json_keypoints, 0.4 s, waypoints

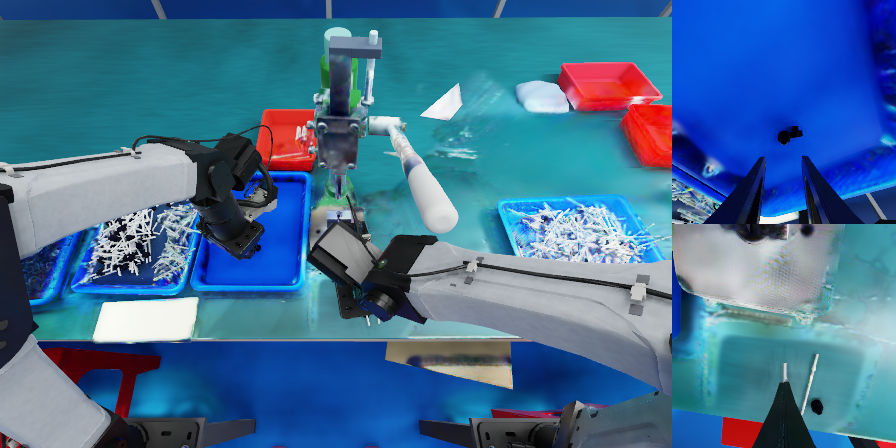R 231 -45 32, 28 5 -96, 18 -98 0, 2. L 321 186 36, 1 1 -100, -54 -84 -2, 39. Camera 51 1 580, 51 0 -86, 0 -100 0
{"right": {"points": [197.6, -51.1, 147.2, 229.2, -34.0, 32.2, 233.0, -55.2, 32.2]}, "left": {"points": [319.5, 184.6, 155.8, 305.3, 161.1, 35.4, 336.8, 210.6, 36.3]}}

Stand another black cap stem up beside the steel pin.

{"right": {"points": [201.5, -39.1, 156.9, 243.6, -25.5, 44.9, 243.3, -45.5, 44.2]}, "left": {"points": [322.4, 183.9, 159.0, 309.3, 158.6, 38.7, 341.0, 208.8, 39.3]}}
